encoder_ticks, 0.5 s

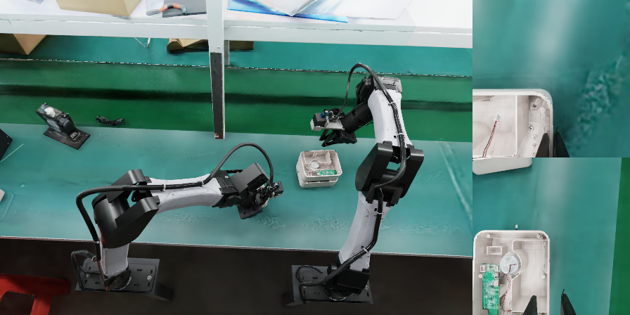R joints -9 130 126 -94 -28 -107, 412 -293 149, -5 50 -87, 99 12 1, 18. L joints -58 112 73 -25 6 14, 225 -82 43, 14 -43 -89, -95 -30 -1, 3. Camera -100 -19 884, 51 1 -86, 4 -100 1
1948,3526,3479,974,1728,826,18,1389,3318,2873,1762,2121,2202,3

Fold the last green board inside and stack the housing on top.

1948,3526,3479,974,1728,826,18,1391,3320,2874,1759,2132,2202,18
